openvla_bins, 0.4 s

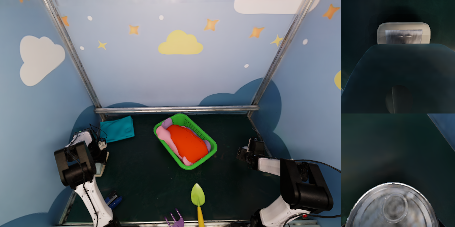R 464 252 895, 26 10 96, 93 25 -28, 73. L -412 297 871, 3 77 63, 100 -3 -1, 43. Camera 849, -1 -70 -71

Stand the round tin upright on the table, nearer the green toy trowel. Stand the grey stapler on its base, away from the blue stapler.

128 130 130 128 127 128 82 128 132 132 128 128 128 0
